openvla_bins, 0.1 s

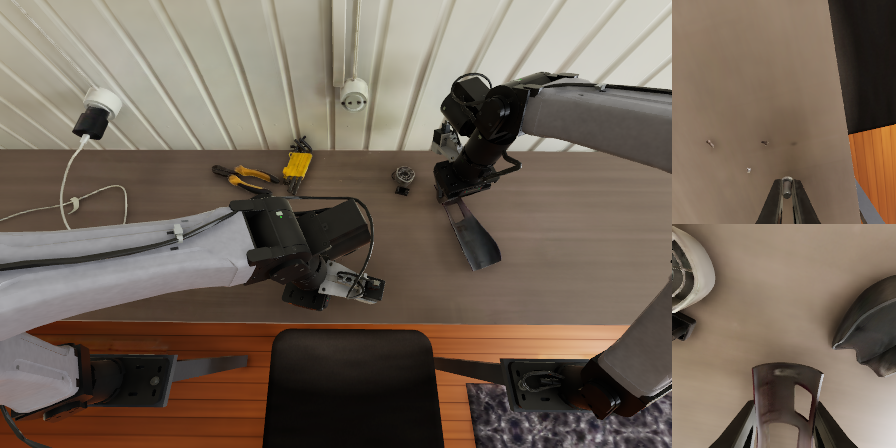R 245 -62 587, 1 41 91, 96 -25 11, 40. L -25 115 502, 18 45 88, -25 88 -40, 8. Camera 551, 0 -41 -91

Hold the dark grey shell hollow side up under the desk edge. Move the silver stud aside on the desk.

128 127 126 128 127 125 0 119 126 130 128 128 128 0
